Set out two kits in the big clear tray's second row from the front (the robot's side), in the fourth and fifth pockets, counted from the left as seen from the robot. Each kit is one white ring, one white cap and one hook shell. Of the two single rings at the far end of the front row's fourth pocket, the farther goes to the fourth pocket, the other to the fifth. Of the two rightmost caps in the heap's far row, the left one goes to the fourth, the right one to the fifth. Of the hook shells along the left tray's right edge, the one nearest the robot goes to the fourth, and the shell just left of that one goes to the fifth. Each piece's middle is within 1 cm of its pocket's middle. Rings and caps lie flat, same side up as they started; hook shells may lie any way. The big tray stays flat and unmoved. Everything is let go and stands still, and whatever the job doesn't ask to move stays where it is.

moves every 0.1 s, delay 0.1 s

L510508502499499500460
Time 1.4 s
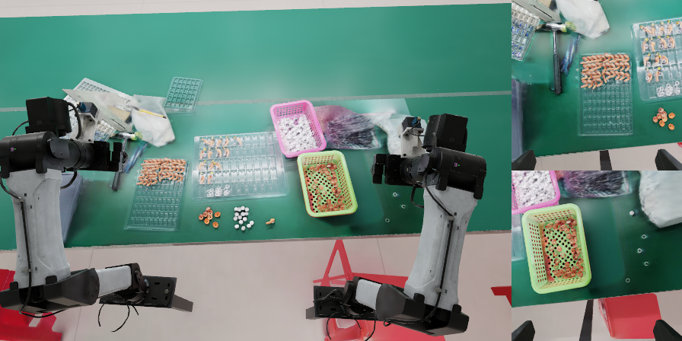C562 R584665338502589545600501494094 L407663348504588548600499494095

L520516505498499500460
L529524507497498500475
L531525507498496500500
L529522508500494500500
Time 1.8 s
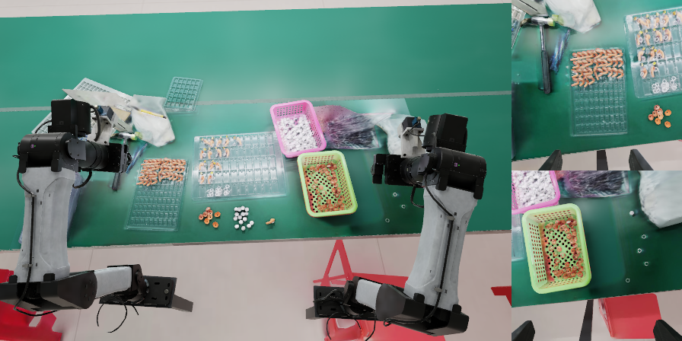C562 R584665338502589545600501494094 L414670349505590543600499491053

L528521509501492500500
L529521510501492500500
L529522510500492500500
L529524511499492500500
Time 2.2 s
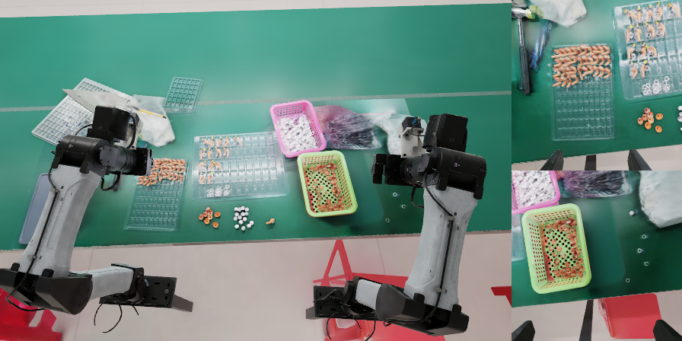C562 R584665338502589545600501494094 L426678350504591541600499493052

L529528512498491500500
L530529512498491500500
L530529511498492500500
L530528511498492500500
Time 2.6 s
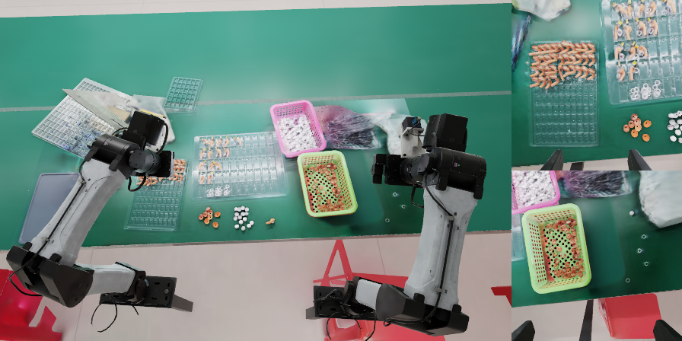C562 R584665338502589545600501494094 L437687353502592538600499496052

L530529511498492500500
L531529510498493500500
L531530510498493500500
L530530509498493501500
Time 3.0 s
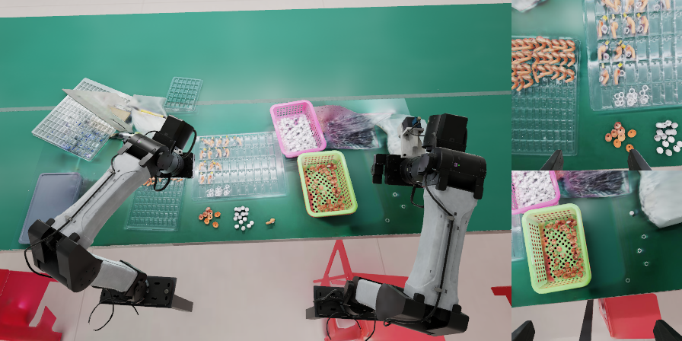C562 R584665338502589545600501494094 L448696355502593536600498500052

L530530509497493501500
L531530509497494501500
L531528510498494501500
L532525511499494500500
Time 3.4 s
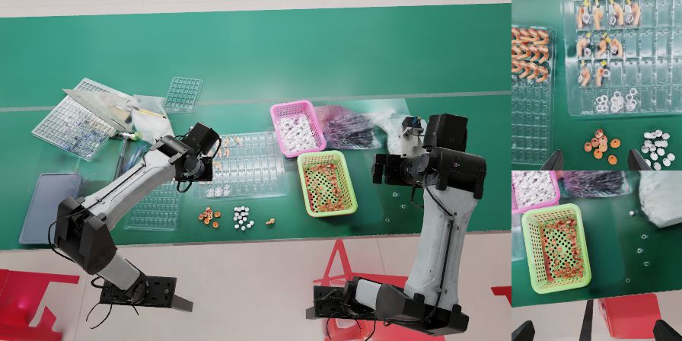C562 R584665338502589545600501494094 L459707357499595531600500504052

L533524512500494500500
L532525511499494500500
L529526510499495501500
L525525508498495501500
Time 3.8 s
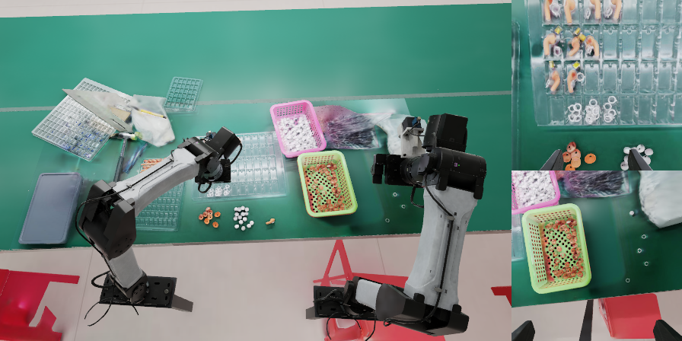C562 R584665338502589545600501494094 L470716360499596528600499507052

L520522506499496501500
L516518505499496501500
L512514503499497501500
L510511503499497501500
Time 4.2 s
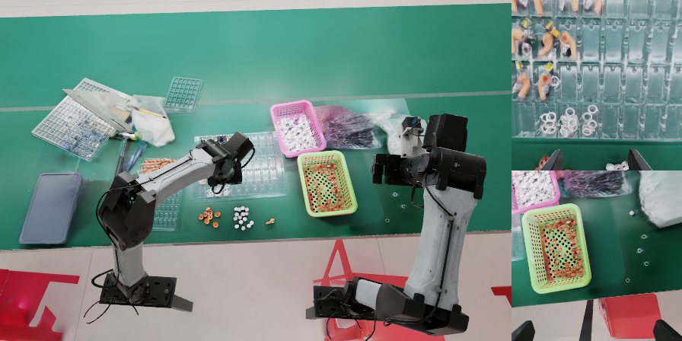C562 R584665338502589545600501494094 L476723361498596527600499509052

L508510501
L507510500
L507510499
L507509499
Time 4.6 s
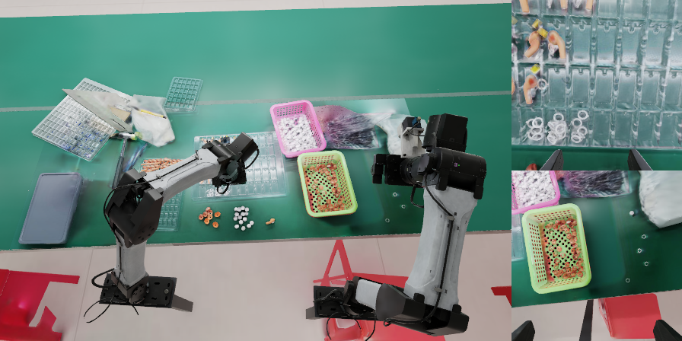C562 R584665338502589545600501494094 L479726362499596527599498511052

L507509500498499502500
L506509500498499502500
L503507499498499502500
L501506497498499502500
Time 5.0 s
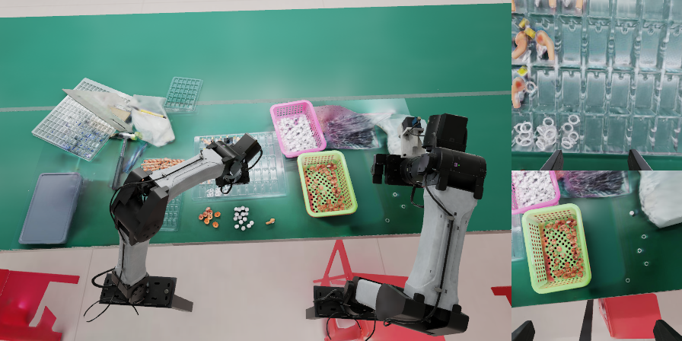C562 R584665338502589545600501494094 L481728363499596526599498512052

L501504496498499502500
L501504496
L501504496498500502500
L500504496498500502500
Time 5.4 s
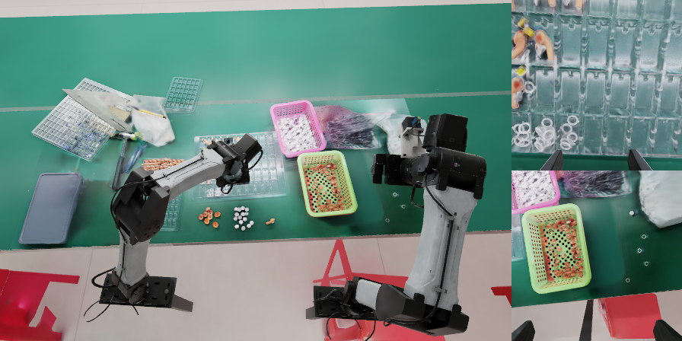C562 R584665338502589545600501494094 L481728363499596526599498512052

L500503496
L499502497
L498501498
L498500499
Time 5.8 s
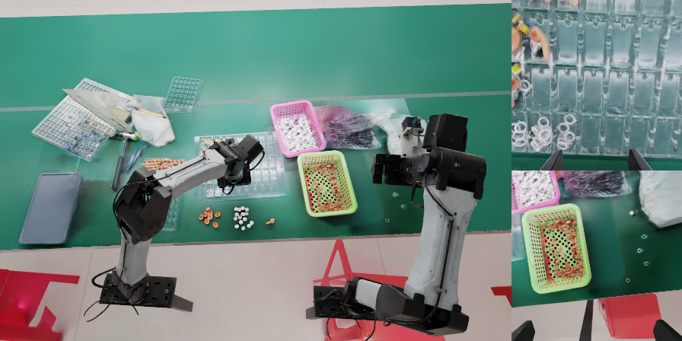C562 R584665338502589545600501494094 L482729363498597526599499512052

hold
hold
hold
hold
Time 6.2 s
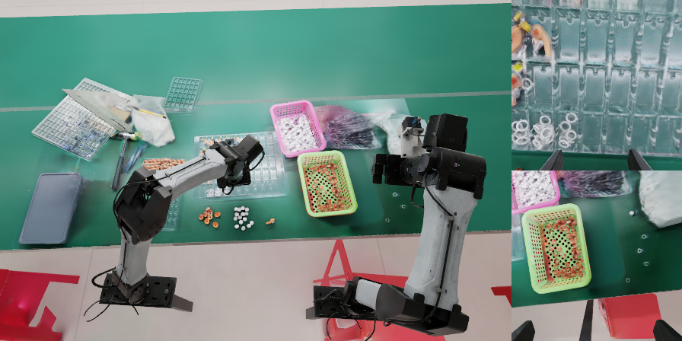C562 R584665338502589545600501494094 L482729362497597525599499512052

L501501499494500499500
L503502497487500498500
L504503495481500497500
L502505491477500496500
L497505487474500496500
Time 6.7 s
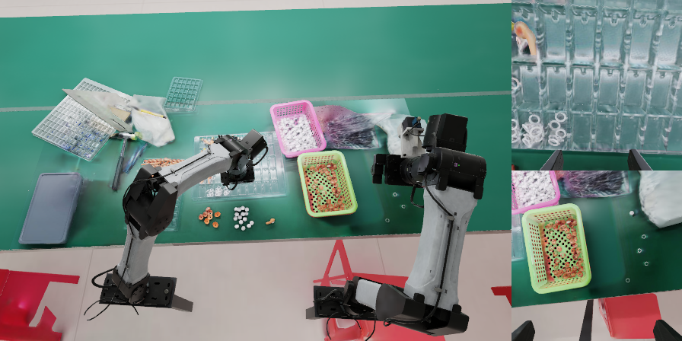C562 R584665338502589545600501494094 L485729363499599517599499513052

L497505483473501496500
L498504481472502495500
L499503480472502495500
L499502479472502495500
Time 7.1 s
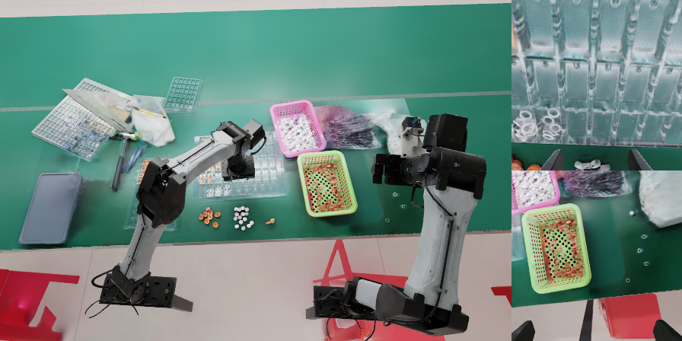C562 R584665338502589545600501494094 L486731363502600495599499513052

L499501479471501495500
L497500480477501496500
L495498481483501498500
L491498482488501499500
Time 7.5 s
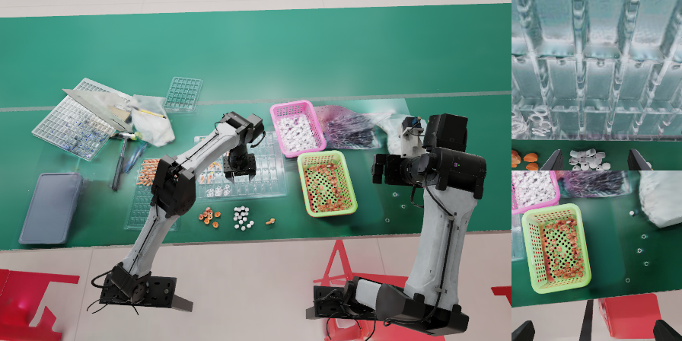C562 R584665338502589545600501494094 L487732362504597476599499513052

L492498489492500498500
L491502494494500498500
L489504495495499498500
L490503496496499499500
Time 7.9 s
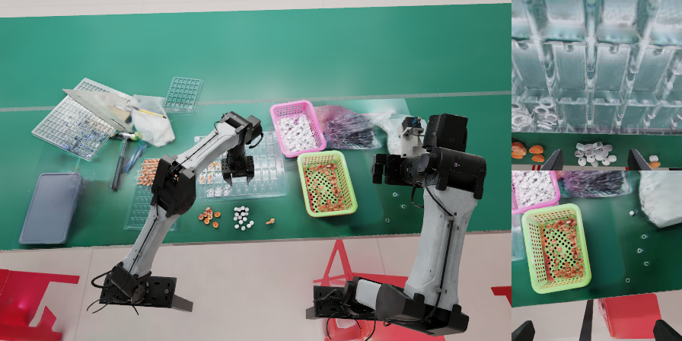C562 R584665338502589545600501494094 L485733360504596471599500512052

L494500497497500498500
L498495499498500497500
L499495498498500497500
L499495498498500497500
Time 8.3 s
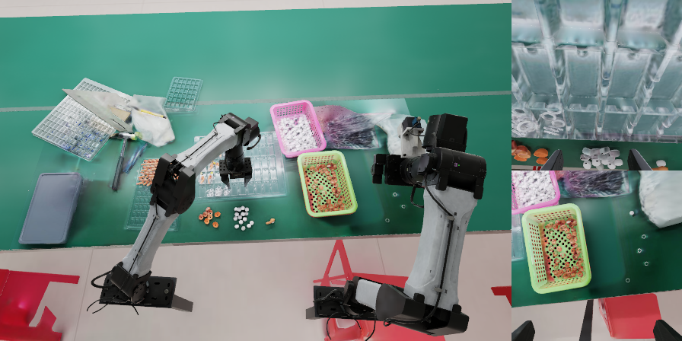C562 R584665338502589545600501494094 L484735360503595469599501512052

L499495498498500497500
L499495498498500497500
L498496498
L499496498
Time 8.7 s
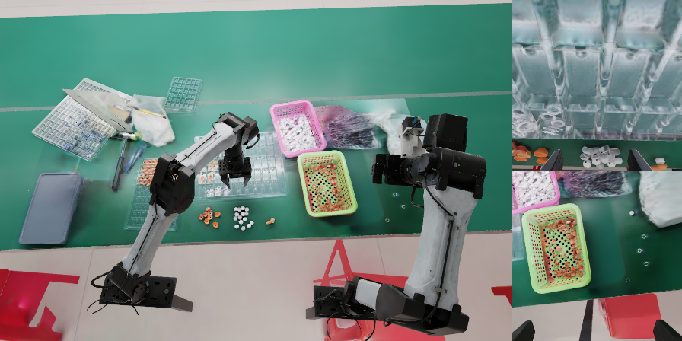C562 R584665338502589545600501494094 L484734360504595468599499512052

L499496497
L500496498
L500496498
L500495499
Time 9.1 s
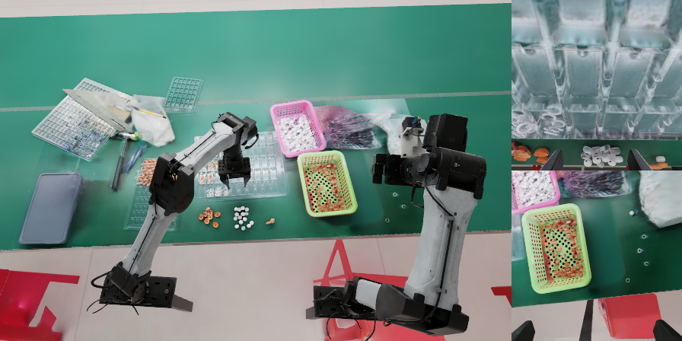C562 R584665338502589545600501494094 L483735359505594467599499512052

L500496500
L500496500
L500497500
hold
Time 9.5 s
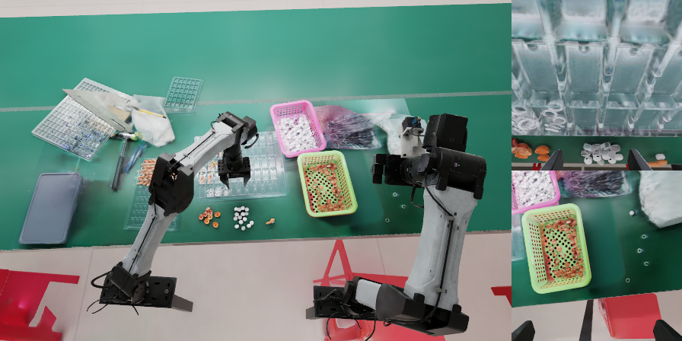C562 R584665338502589545600501494094 L483734359505594467599499512052

hold
hold
hold
L498507501
L496512503501499501500
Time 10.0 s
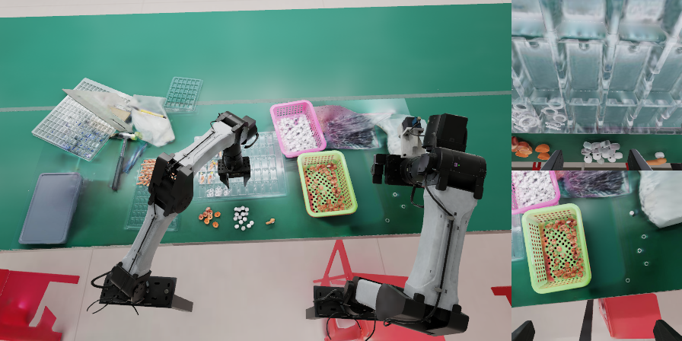C562 R584665338502589545600501494094 L483733359505594467599499512052

L496514504
L498513508
L500510510503500499500
L500510510504500499500
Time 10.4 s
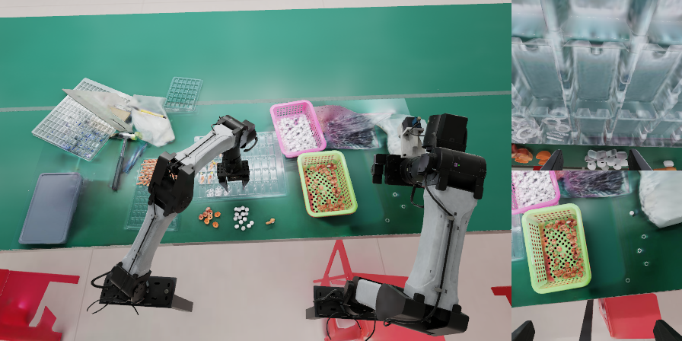C562 R584665338502589545600501494094 L482737358504594465599501512052

L500511509503500499500
L500514508
L500514508
L500513507
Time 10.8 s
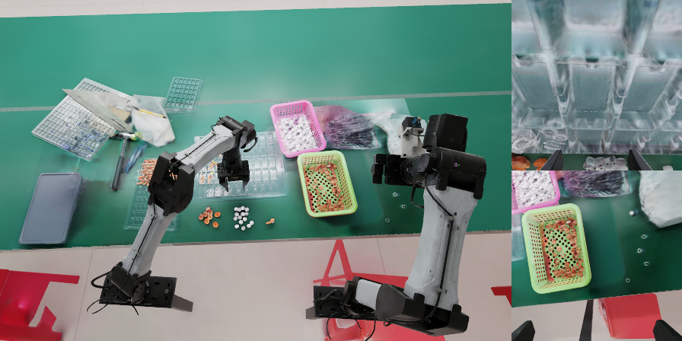C562 R584665338502589545600501494094 L482738359505594466599499512052

L499511506
L499509506
L499509505
L499509505
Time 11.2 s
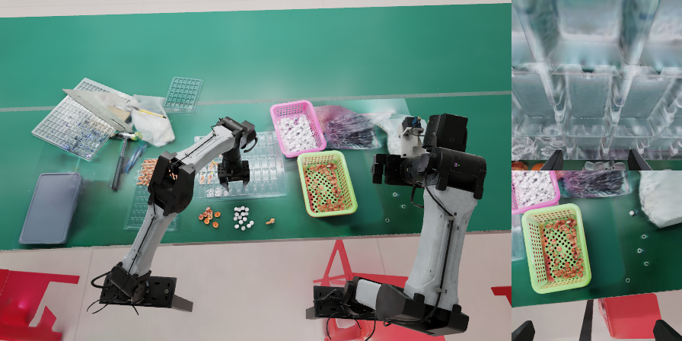C562 R584665338502589545600501494094 L482739359505594467599499512052

L499509505
L498508504
L498508503
L499507501
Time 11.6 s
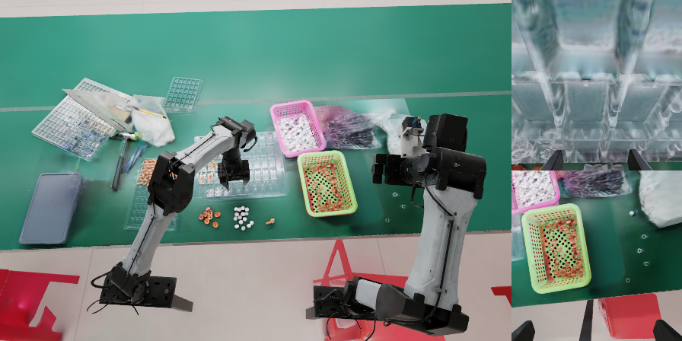C562 R584665338502589545600501494094 L483739360506595468599498513052

L499507499
L499506499
L499506499
L499504499
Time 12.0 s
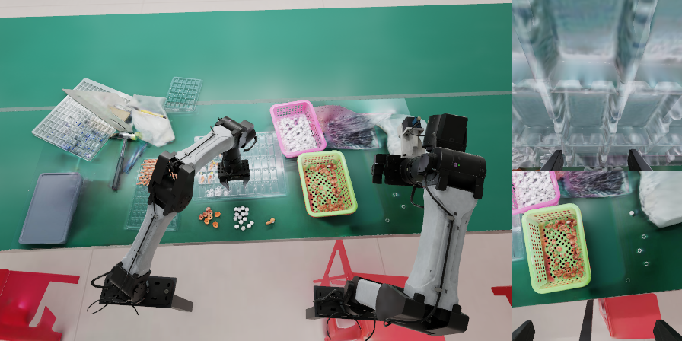C562 R584665338502589545600501494094 L483740360506595468599498513052

hold
hold
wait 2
L500501500500500501508
L500503500500500501508
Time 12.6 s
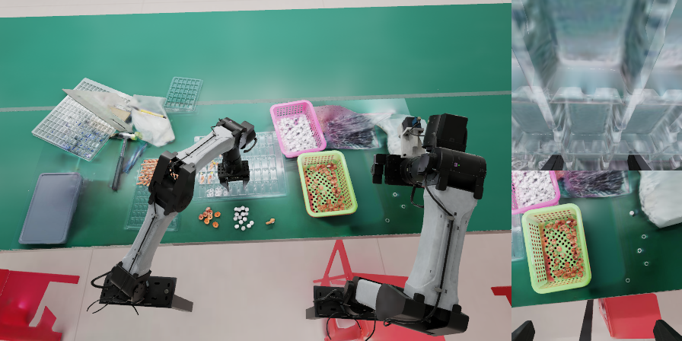C562 R584665338502589545600501494094 L482741360506594468599498513053

L500503499501500501505
L500503499
L500502499500500503500
L500502500500500505500
L499501500500500507500
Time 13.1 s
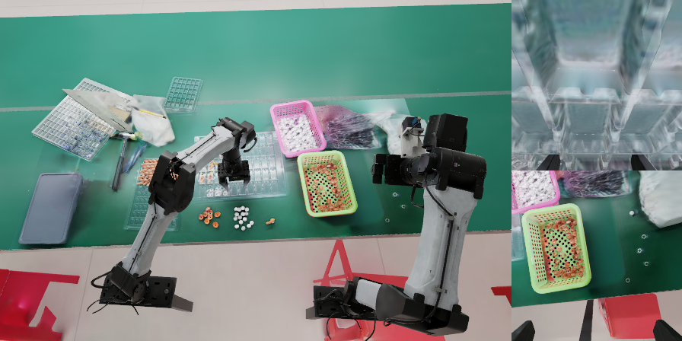C562 R584665338502589545600501494094 L482741360506594468599498513057

L499501500500500509500
L499501501503501508500
L499502501506501507500
L499503501510502505500
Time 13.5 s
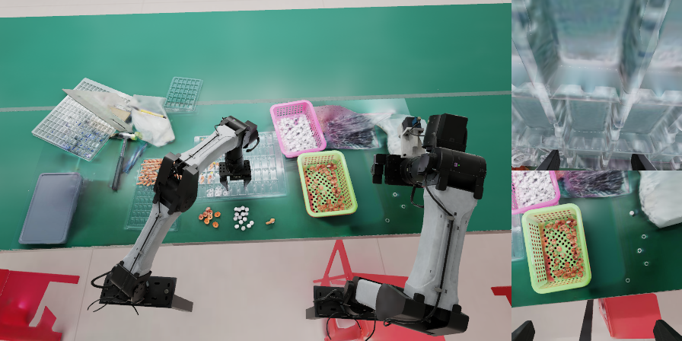C562 R584665338502589545600501494094 L482741360501594467599504512057

L499503501515503505500
L499503501517504505500
L499503501518504506500
L499502501517504506500
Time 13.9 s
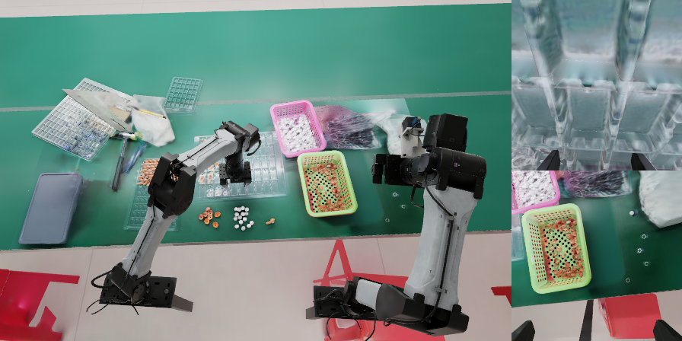C562 R584665338502589545600501494094 L482741361499598478599503511057

L499502501517503506500
L499502501515503505500
L499502501513502504500
L499502500509502503500
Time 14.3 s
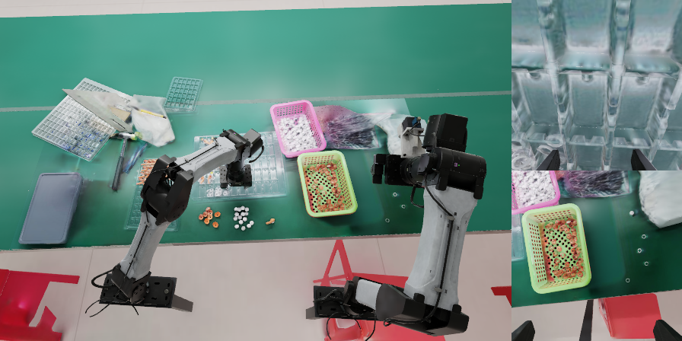C562 R584665338502589545600501494094 L482741361496600493599505509057

L499501500506501503500
L500501500504501502500
L499501500503501502500
L499501500503501502500
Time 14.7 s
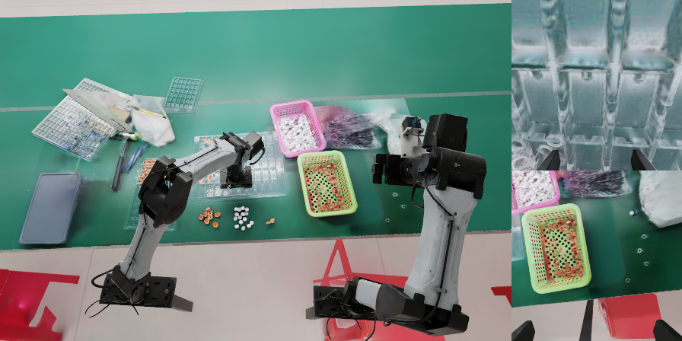C562 R584665338502589545600501494094 L482741361495600497600505508057

L499501500503500502500
hold
hold
hold
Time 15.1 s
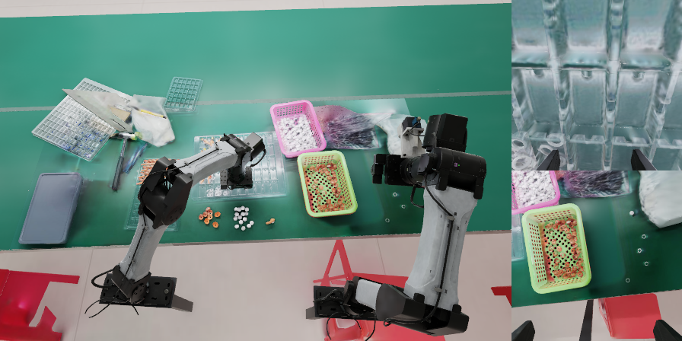C562 R584665338502589545600501494094 L482741361494600499600506508057

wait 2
L500501500500502501500
L499501500499503502500
L499501501499505502500
L499501501499506502500
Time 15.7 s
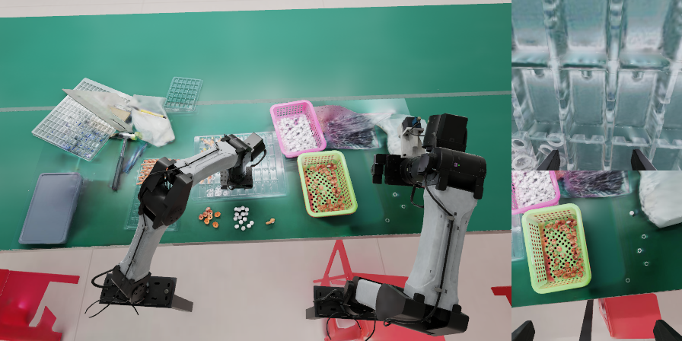C562 R584665338502589545600501494094 L482741361493600500600507507057

L499501501499507501500
L499501501499508501500
L500501501498508501500
L500502501498508500500
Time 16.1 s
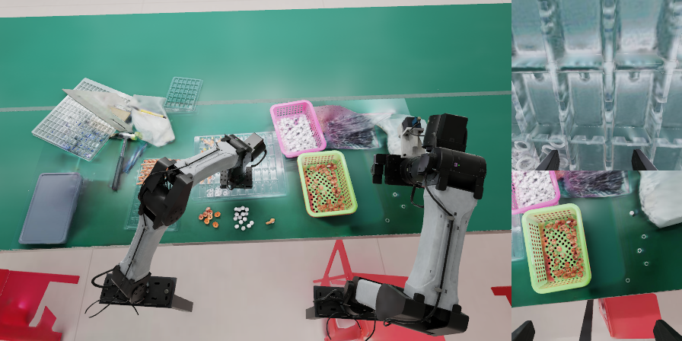C562 R584665338502589545600501494094 L482741361492600501600508502059

L501502501498506499500
L501502500498504499500
L502502500498502498500
L502502499498501497500
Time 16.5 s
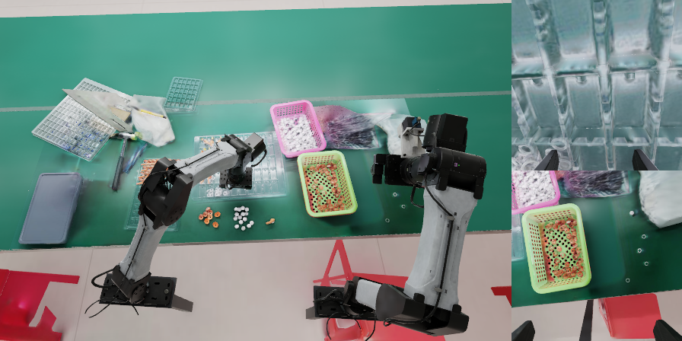C562 R584665338502589545600501494094 L481741362491600502600509498059

L502502499498501497493
L502502499498501497493
L502502498498500498495
L500502498
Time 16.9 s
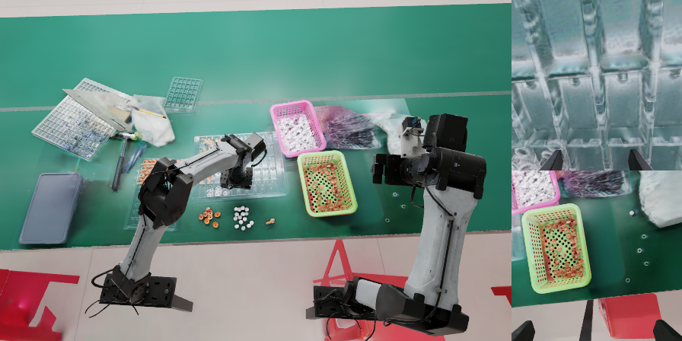C562 R584665338502589545600501494094 L482741362493600502600507496053

L500502497
L500502498
L500500498
L500499498
L500497498
L500495498
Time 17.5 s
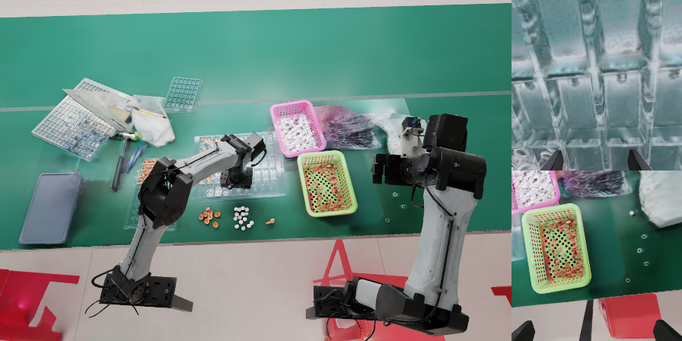C562 R584665338502589545600501494094 L482741362493600501600507496052

L500492499
L500489499
L500485499
L501481502
L502477504
L502475505
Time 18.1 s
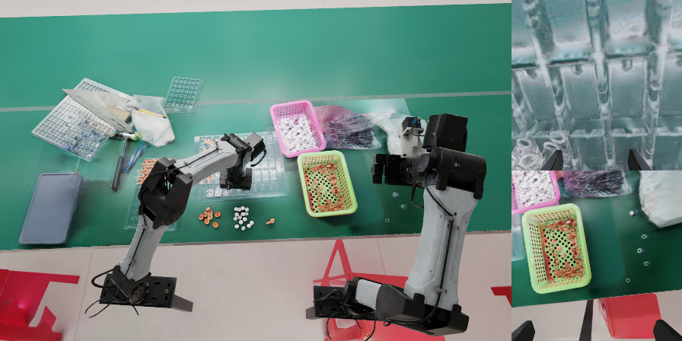C562 R584665338502589545600501494094 L482740360492600498600508496052

L502478504
L502481504
L502483504
L503483506503500498500
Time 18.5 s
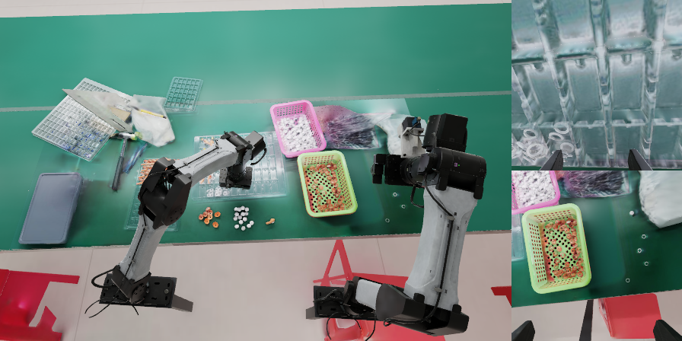C562 R584665338502589545600501494094 L481738360492600497600508495052

L503483506504500498500
L504483507504500498500
L503485506503500498500
L502487505503500498500
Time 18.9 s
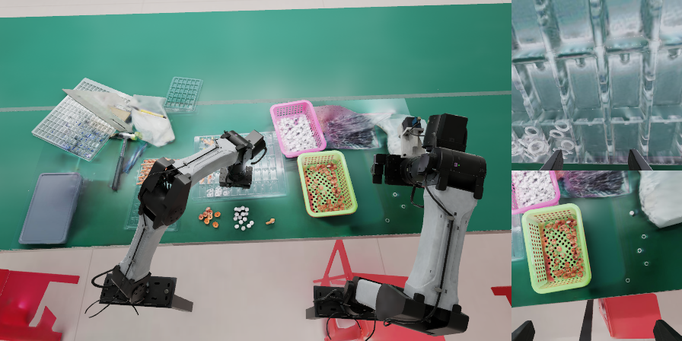C562 R584665338502589545600501494094 L482737360492600498600508495052

L501490503
L499493501
L499494501
L499496501
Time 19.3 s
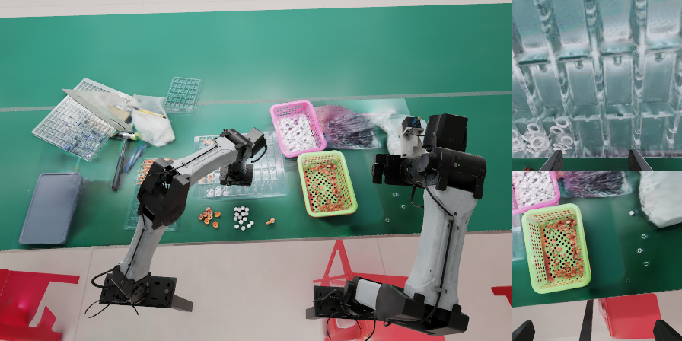C562 R584665338502589545600501494094 L483735361493600499600507496052

hold
L498503500
L499503499
L499503499
L499503499
L499503499
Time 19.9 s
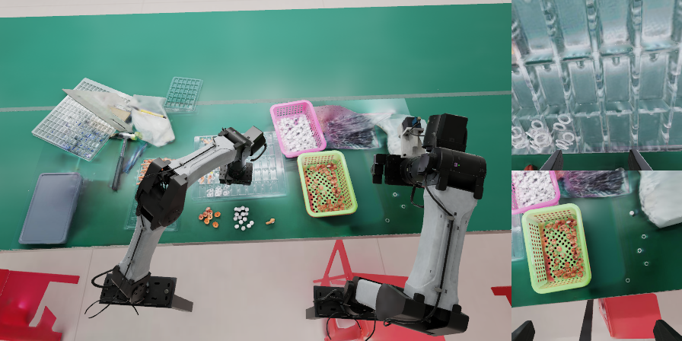C562 R584665338502589545600501494094 L482734361494600500600506496052

L500502500
hold
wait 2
L500501500499523501464
L500501500497547501464
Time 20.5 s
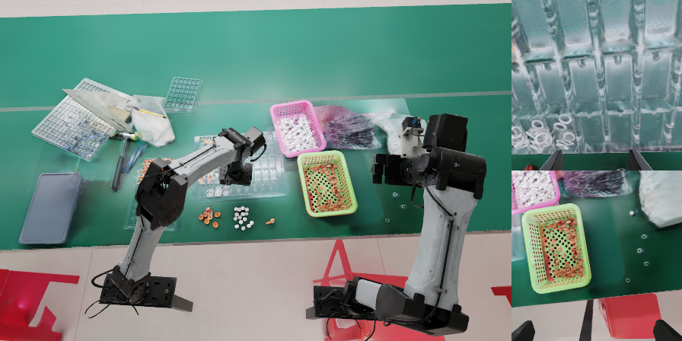C562 R584665338502589545600501494094 L482734361494600500600506494044

L500501500496566501481
L500501500496576500500
L500501500495581500500
L501501500495583500500
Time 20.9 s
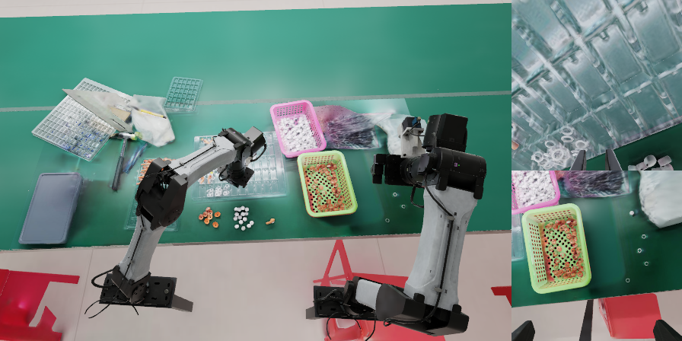C562 R584665338502589545600501494094 L482734361494600500585505448017

L495496500499567499500
L488492498503550498500
L485489498506535497500
L490483504508526495500
